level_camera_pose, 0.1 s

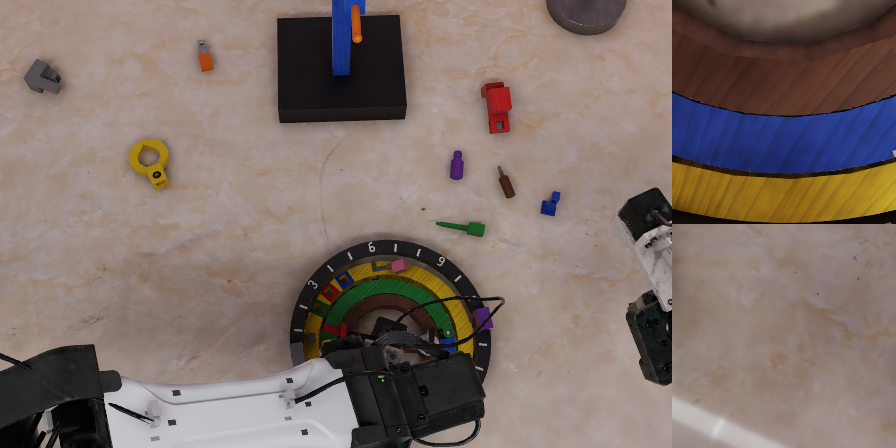R 281 714 209, -18 91 37, 91 1 42, 0. L 17 828 103, 0 100 -1, 94 0 -35, 0. Camera 845, 0 92 39, 100 0 0
R570678302482591537591501542000 L504707276500600499594500465000

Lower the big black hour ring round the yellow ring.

R570679302 L505707277501600500594500465000
